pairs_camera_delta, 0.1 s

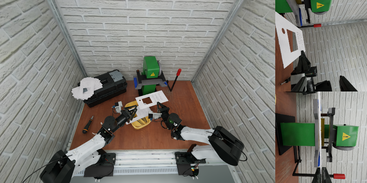R 153 89 818, -34 -72 60, 0 -64 -77, 2. L -15 110 713, 75 -57 33, -1 -52 -86, 49. Camera 900, 3 -62 -79

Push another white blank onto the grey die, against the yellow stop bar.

R: position x=+14 y=-27 z=+31 rotation rx=+0.8 ry=+6.7 rz=+10.4 grip=-2 | L: position x=-69 y=-10 z=+68 rotation rx=-0.7 ry=-18.4 rz=-10.4 grip=-20
